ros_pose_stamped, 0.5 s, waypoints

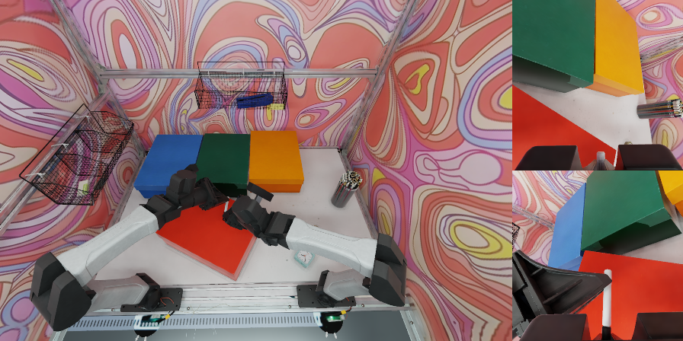R 215 43 210, 69 51 -52, 1 -71 -70, 8. L 281 49 207, 61 -58 -55, -1 -69 72, 7. Camera -123 -52 866, 64 -2 -77, -2 -100 0
right_pose: {position: {x: 0.2154, y: 0.0428, z: 0.2096}, orientation: {x: -0.860, y: 0.138, z: -0.343, w: 0.353}}
right_gripper: {position: 0.0083}
left_pose: {position: {x: 0.2807, y: 0.0486, z: 0.2074}, orientation: {x: 0.872, y: 0.123, z: 0.295, w: 0.372}}
left_gripper: {position: 0.0070}

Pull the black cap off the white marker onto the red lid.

right_pose: {position: {x: 0.1504, y: 0.0399, z: 0.2009}, orientation: {x: -0.865, y: 0.127, z: -0.326, w: 0.359}}
right_gripper: {position: 0.0000}
left_pose: {position: {x: 0.3037, y: 0.0517, z: 0.2031}, orientation: {x: 0.874, y: 0.132, z: 0.299, w: 0.360}}
left_gripper: {position: 0.0000}
